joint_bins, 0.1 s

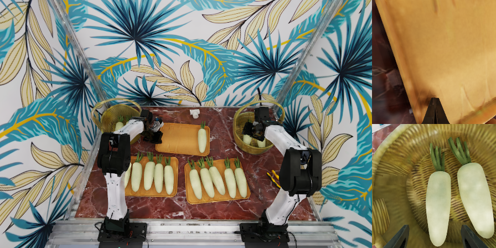R joints -1 105 78 -32 5 21, 460 -325 100, 50 -9 -86, -35 -93 -11, 66. L joints -7 125 92 -44 22 8, 450 184 17, 15 -40 -90, -33 -88 34, 0. Camera -100 37 889, 62 0 -79, 0 -100 1

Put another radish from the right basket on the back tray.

127 135 130 134 127 127 183 128 128 128 128 128 128 0
